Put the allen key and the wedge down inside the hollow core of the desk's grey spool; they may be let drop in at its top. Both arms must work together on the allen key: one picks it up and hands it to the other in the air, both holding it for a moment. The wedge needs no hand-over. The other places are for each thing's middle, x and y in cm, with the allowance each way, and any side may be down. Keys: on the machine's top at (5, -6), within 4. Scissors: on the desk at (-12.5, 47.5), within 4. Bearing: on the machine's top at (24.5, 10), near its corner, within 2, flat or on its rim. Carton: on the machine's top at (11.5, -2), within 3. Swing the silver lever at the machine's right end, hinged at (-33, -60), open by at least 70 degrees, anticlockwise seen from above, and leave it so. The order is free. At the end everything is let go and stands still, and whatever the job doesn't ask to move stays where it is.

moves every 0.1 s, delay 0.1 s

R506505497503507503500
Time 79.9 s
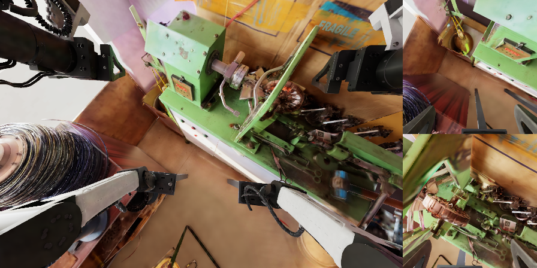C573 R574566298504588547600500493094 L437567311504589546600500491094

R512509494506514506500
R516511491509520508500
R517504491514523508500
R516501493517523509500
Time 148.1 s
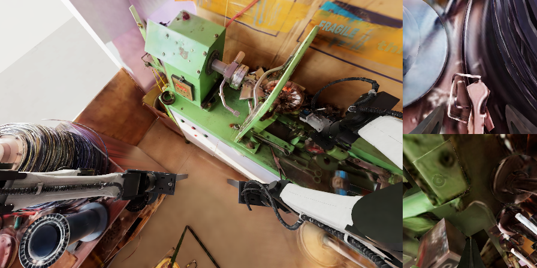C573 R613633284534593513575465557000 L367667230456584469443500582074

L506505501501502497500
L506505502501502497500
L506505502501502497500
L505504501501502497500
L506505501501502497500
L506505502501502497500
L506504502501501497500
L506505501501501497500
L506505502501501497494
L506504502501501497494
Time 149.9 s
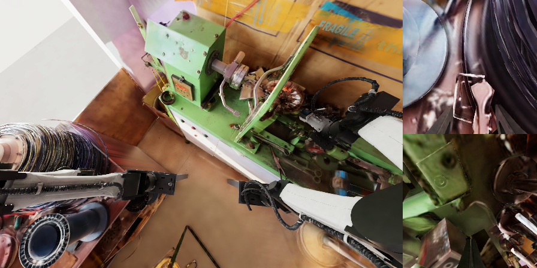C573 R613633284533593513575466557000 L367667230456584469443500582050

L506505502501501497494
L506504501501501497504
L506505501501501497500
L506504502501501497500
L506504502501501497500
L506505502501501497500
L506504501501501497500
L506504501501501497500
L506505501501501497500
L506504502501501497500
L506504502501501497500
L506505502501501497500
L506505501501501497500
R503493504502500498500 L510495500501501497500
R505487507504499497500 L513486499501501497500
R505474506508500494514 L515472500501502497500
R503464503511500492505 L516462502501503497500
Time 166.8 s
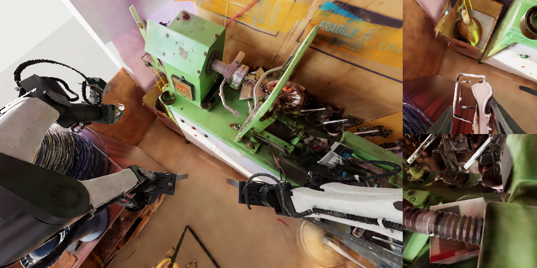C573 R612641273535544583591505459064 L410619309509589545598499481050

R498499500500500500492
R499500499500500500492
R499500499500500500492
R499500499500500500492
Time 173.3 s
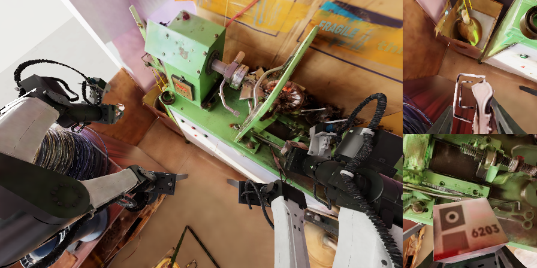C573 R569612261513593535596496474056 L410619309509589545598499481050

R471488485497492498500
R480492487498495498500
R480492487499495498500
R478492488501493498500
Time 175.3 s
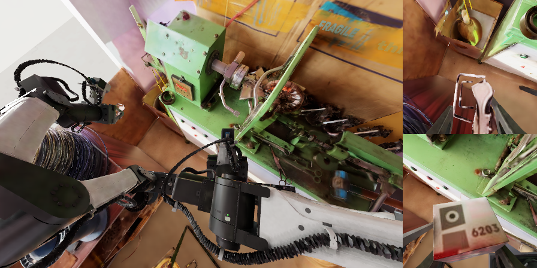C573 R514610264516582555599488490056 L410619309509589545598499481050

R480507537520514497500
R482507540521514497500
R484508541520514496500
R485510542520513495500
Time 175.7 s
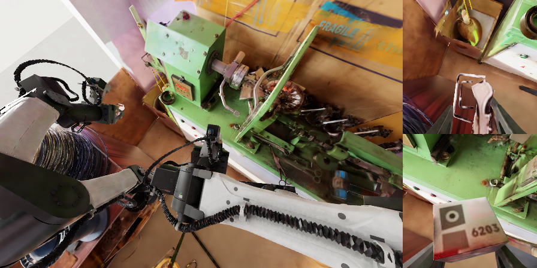C573 R506614271524575562597489477056 L410619309509589545598499481050

R486510543520513495500
R486512546520513495500
R494507535517509494500
R496508535516508494500
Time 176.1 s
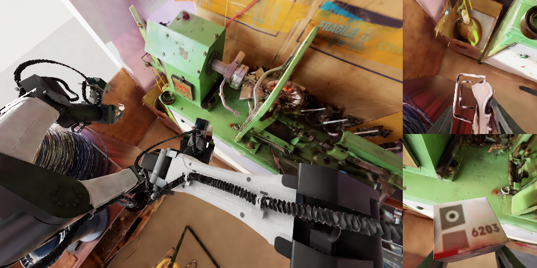C573 R498620282534566567592492461056 L410619309509589545598499481050

R495508537516508493500
R491513543517509493500
R497511535514507492500
R498511534514506492500
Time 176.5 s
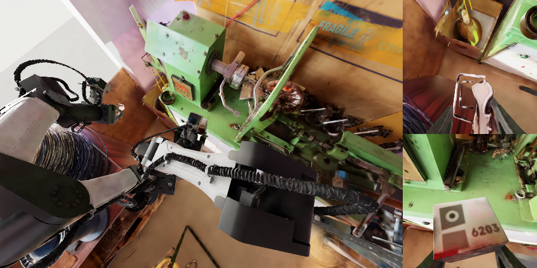C573 R492625292540560569588497452056 L410619309509589545598499481050

R496510536514506492500
R493514542515507492500
R500512533513506491500
R505513529511504491500
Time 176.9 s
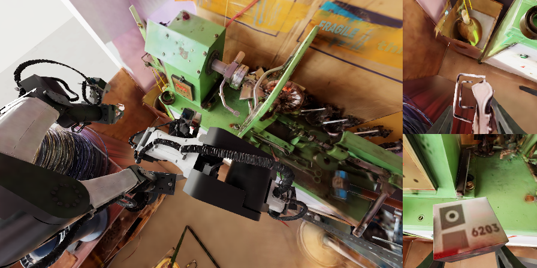C573 R487629300543555571584503446056 L410619309509589545598499481050

R507512525510503491500
R506513526510503491500
R507514523509502490500
R511514518507501490500
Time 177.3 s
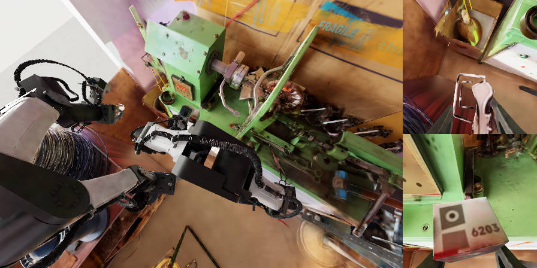C573 R485633306546551572582506443056 L410619309509589545598499481050

R513512513506500490500
R514511511505500490500
R515511510504500489500
R517512509503499488500
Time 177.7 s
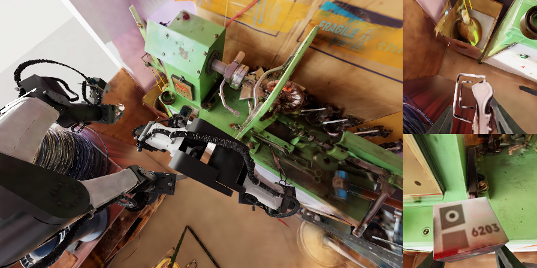C573 R484636308547550573581509442056 L410619309509589545598499481050

R517512509503499488500
R517512508503499488500
R519514506502499487500
R520513505502499486500
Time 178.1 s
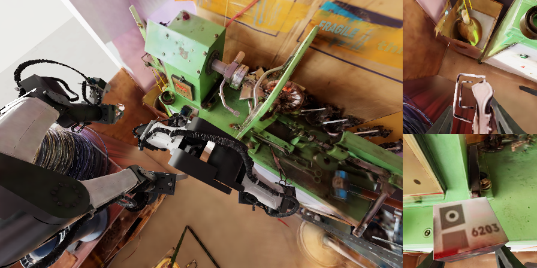C573 R483638310545550573581512442056 L410619309509589545598499481050

R521511504502499486500
R521509504502499485500
R521508504502499485500
R521507504502499485500
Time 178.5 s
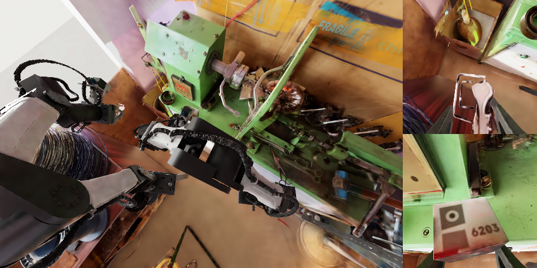C573 R483639310545550574581512442056 L410619309509589545598499481050

R521507504501499485500
R521507504501499485500
R521508504501499485500
R520508504501499485500
R520507504501499486500
R520507504501499486500
R520507504502499486500
R520507504502499486500
R500500500500500500500
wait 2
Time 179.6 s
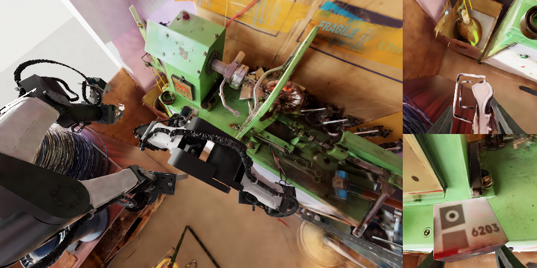C573 R483639310545551573580513442056 L410619309509589545598499481050

R505499502
R506498502501500496500
R506498502501500496500
R512497503501500494500
R522496504501500489500
R527495504500500486500
R525495503500499487500
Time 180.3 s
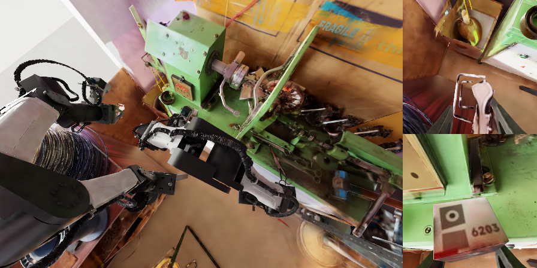C573 R483640309545552573580513442056 L410619309509589545598499481050

R522493504501499488500
R519492503501499489500
R517492503501500491500
R516492503501500491500
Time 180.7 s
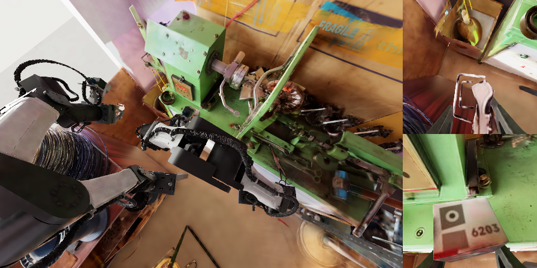C573 R485641310546551573581510442056 L410619309509589545598499481050

R516492503502500491500
R516492503502500491500
R516492503501500491500
R516492503501500491500
R516492503501500491500
R516492503501500491500
R516492503501500491500
R516492503501500491500
R515492502502499492500
R511493501501499493500
R505493500501499496500
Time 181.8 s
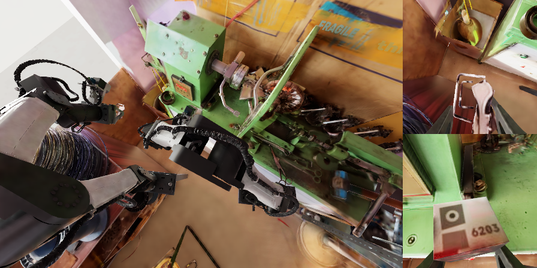C573 R488640310549549572581506441056 L410619309509589545598499481050

R501493501
R500493501
R500493501
R500494501
R500494501
R500494501
R500494501
R500494501
R500494501
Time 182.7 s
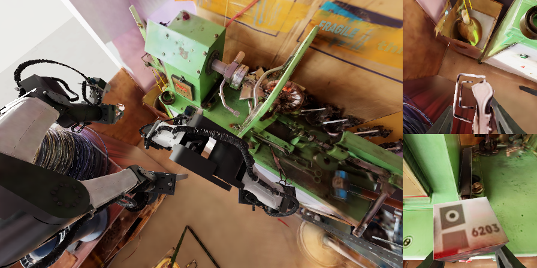C573 R489640310550548572581505442056 L410619309509589545598499481050

R500495501
R500498500
hold
hold
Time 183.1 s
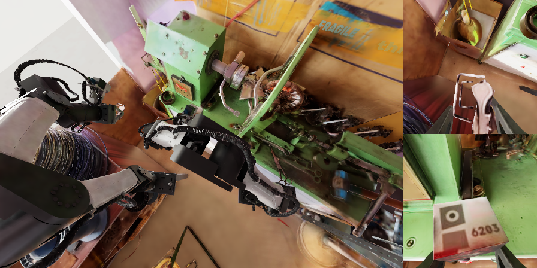C573 R489638310549547573581505442056 L410619309509589545598499481050

hold
R500502500
R500504500
R500506500
R500507500
R500507500500500500521
R500507500500500500521
R500508500500500500512
R500508499
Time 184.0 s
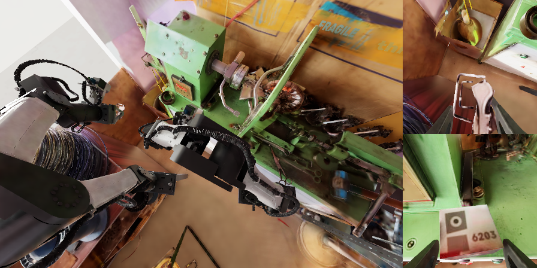C573 R489638311549546574581505442076 L410619309509589545598499481050

R499509499
R500509499
R493501489
R487492480
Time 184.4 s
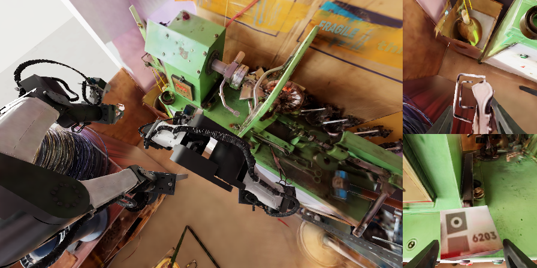C573 R489638311550546574581505442076 L410619309509589545598499481050

R486482473498500502500
R485476466496500503500
R491479468495501503500
R501481466491503507500
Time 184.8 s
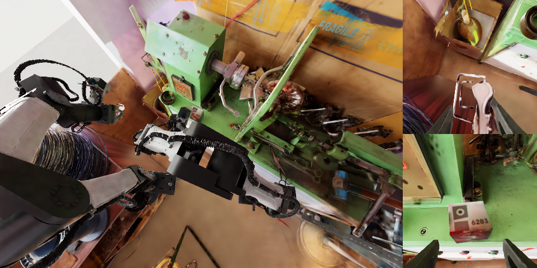C573 R485630304548545575583504444076 L410619309509589545598499481050

R510485462487504510500
R516488456484503512500
R518491453483503513500 L514504498500501500500
R518495453482502513500 L528509497500503500500
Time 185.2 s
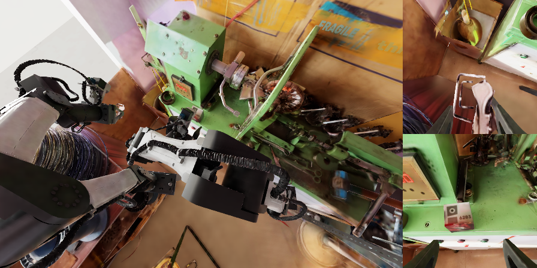C573 R489620295544555571582508444076 L410619309510589545598499481050

R518497453481502513500 L540512495501505500500
R511504463484502510500 L526506497
R511503464484502510495 L522505499503500502500
R514502462484502510495 L524507501504500503500
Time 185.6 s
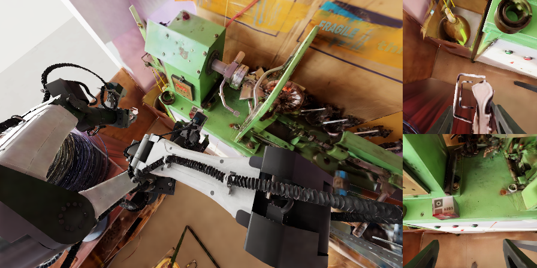C573 R494614286537566566581512443074 L422623306515589543596496473050

R520498456482501512495 L533511498503502502500
R512499465486501510500 L521506500503501502500
R513499466486502511500 L519505501504500502500
R516502466485502511500 L523507501505500502500
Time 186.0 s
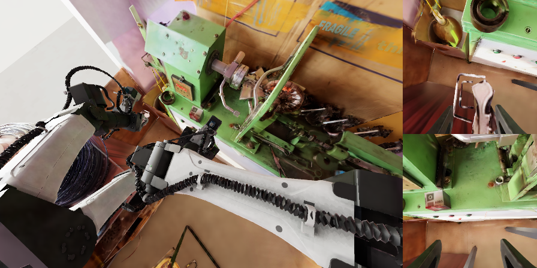C573 R500609278528575560580517442070 L433627305518589542595496468050

R522499461483502512500 L533510497505503502500
R514499468485502510500 L521506500505500502500
R514500470486503511495 L519505501506500501500
R517503470485503510495 L522506501506500501500
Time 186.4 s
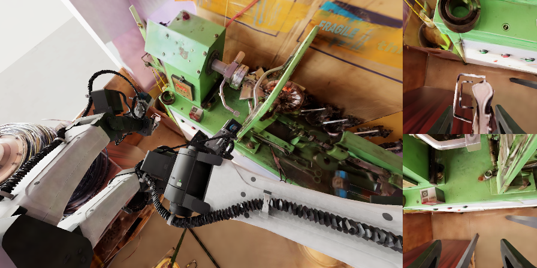C573 R506604272520581555577521440069 L444630302522588542592496461050

R524501467484504512500 L532509497506503500500
R515501473486503510500 L521504500506501500500
R516503476486505510500 L520503501507500499500
R518505478486507510500 L523504501508500499500
